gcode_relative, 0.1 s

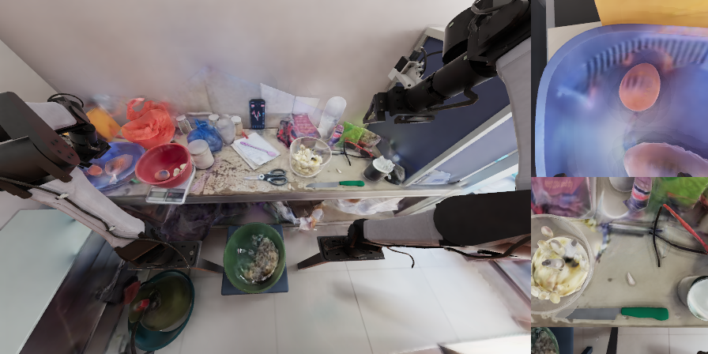R 279 -354 313, 51 0 -86, -1 -100 -1, 92. L 317 643 110, 2 59 -80, 99 -11 -6, 65. Camera -85 -1 555, 58 -4 -82, -4 -100 2

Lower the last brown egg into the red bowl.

T2 G91 G1 X0.5 Y2.4 Z-2.4 A-0.1 B-0.1 C-0.2 S66.4
